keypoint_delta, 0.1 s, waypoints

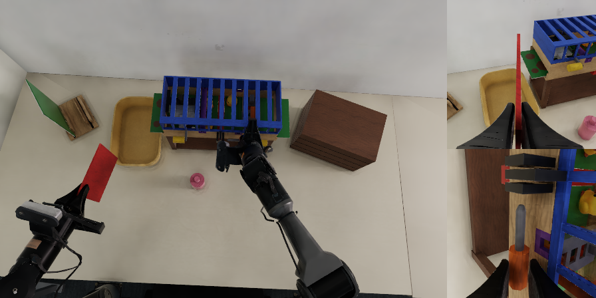R 96 810 258, 0 81 58, 3 -58 81, 16. L -289 669 96, 26 42 87, 96 0 -29, 4. Camera 1002, 3 96 28, 100 -3 0

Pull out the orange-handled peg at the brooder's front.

R502500498500498504500503496 L499502499496498503505498500
